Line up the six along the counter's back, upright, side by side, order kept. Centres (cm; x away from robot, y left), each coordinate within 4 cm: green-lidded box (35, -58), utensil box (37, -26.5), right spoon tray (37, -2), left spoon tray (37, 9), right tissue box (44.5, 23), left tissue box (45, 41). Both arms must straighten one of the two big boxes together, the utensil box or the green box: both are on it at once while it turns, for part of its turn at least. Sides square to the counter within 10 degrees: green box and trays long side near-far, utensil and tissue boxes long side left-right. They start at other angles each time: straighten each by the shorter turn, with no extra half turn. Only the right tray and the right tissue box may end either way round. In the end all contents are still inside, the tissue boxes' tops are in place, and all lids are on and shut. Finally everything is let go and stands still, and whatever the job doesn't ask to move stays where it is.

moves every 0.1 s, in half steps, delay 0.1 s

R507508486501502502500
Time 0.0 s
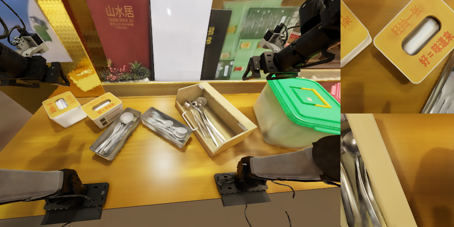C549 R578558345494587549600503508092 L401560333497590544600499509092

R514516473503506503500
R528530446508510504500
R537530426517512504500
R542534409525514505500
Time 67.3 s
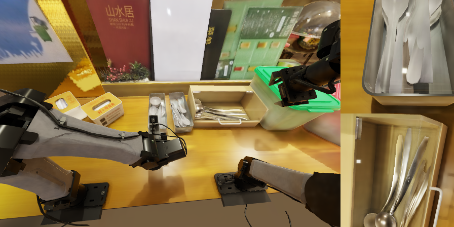C549 R595566332519582554515552416070 L482615319490558581599502510045

L378448496458482499500
L364450521453476500500
L363460535452476501500
L375464540450482499500
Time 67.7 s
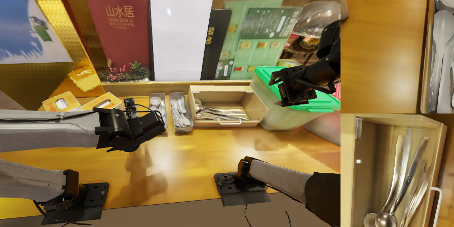C549 R595566332519582554515552416070 L460601325483571569595495529045

L390468552450484492500
L400472558451486488500
L407486566450484484500
L413500571449484479500
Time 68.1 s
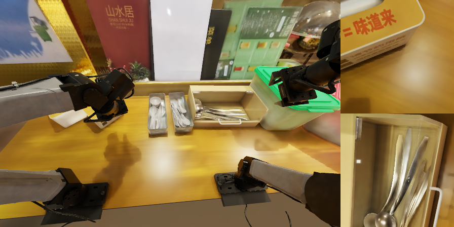C549 R595566332519582554515552416070 L436592339474582552586495551045

L419526574447480476500
L423540576447476471500
L440550565453478468500
L453558556459478466500
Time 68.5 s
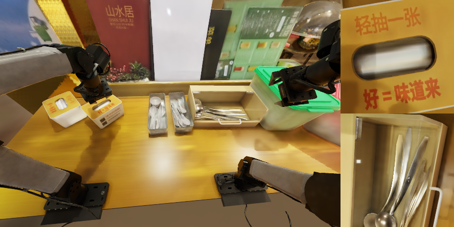C549 R595566332519582554515552416070 L418593353473591532574498567045

L477556535466484471500
L492550525470486473500
L510538510479494478500
L521526501485498481500
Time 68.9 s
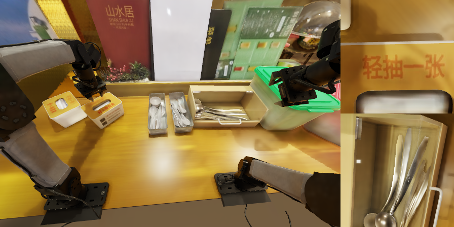C549 R595566332519582554515552416070 L408600362479596517564501577045

L526520494487502485500
L527518496489502486500
L524518498490502488500
L524518498490502488500
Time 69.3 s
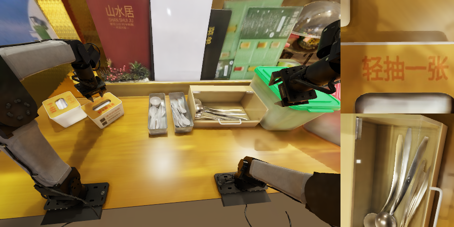C549 R595566332519582554515552416070 L408600361480597515564501577045

L520516499492502491500
L516514497494502492500
L512506498
L506502501
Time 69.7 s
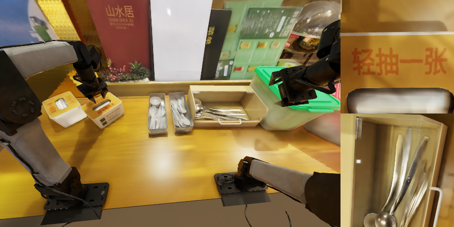C549 R595566332519582554515552416070 L410602361485598511564501576045

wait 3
L498514501
L498526501
L498540501500498503500
L497552503
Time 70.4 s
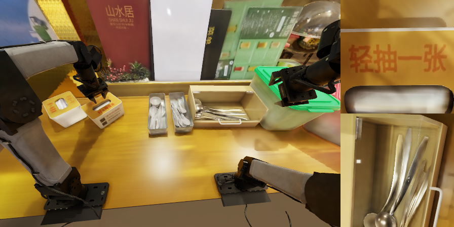C549 R595566332519582554515552416070 L411603360486598510564501577045

L497550505
L498542510
L496534511507500502500
L496530511507500502500
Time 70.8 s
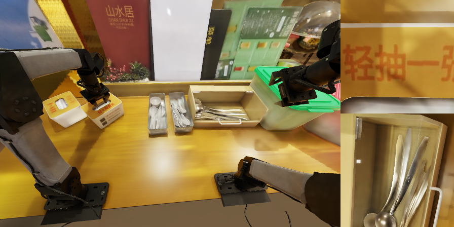C549 R595566332519582554515552416070 L411609359486599508564503577045

L496524511
L498518510
L496514508
L497514505
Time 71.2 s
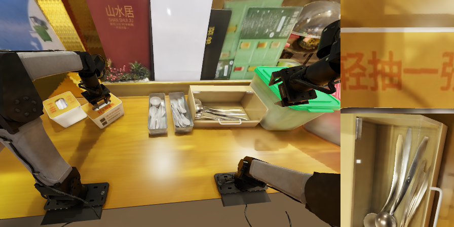C549 R595566332519582554515552416070 L411611360486599509564502577045

L497514505
L497514503
L497510503
L497504503
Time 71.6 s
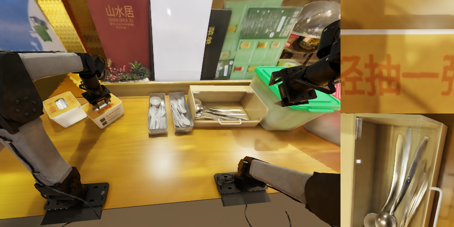C549 R595566332519582554515552416070 L411612360486599510564502577045

L497500505
L497498503
hold
hold
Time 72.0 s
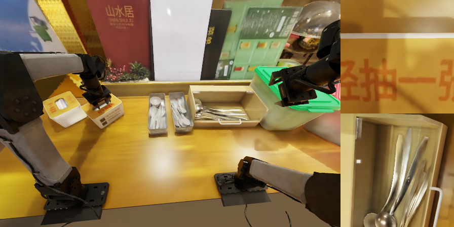C549 R595566332519582554515552416070 L411613361486598511564501577045

hold
hold
hold
hold
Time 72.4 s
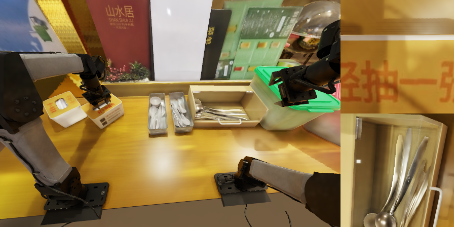C549 R595566332519582554515552416070 L410613361485598511564501577045

L500500497499500498528
L500500497499500498528
L500500500500500500515
L505500496
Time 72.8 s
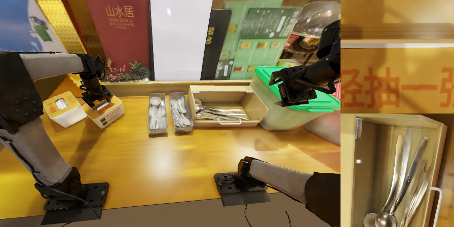C549 R595566332519582554515552416070 L410612361484598512564501577070

L503500497
L503500497
L503500497
L503500497
L511500501497506497500
L517500504497512497500
L534500513497526497500
L549500522497538497500
L568502532497550497500
L581504539496556495500
